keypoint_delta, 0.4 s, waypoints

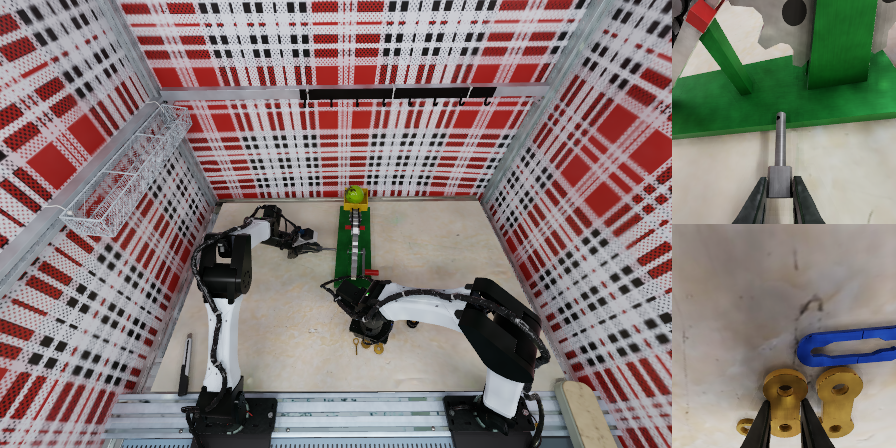R 85 793 237, 1 100 -1, 94 -1 -35, 19. L -79 759 524, 87 48 7, -6 25 -97, 18. Camera 806, -1 77 64, 100 1 0

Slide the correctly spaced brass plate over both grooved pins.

R537433516516499496485499502 L500499500501498515499505486
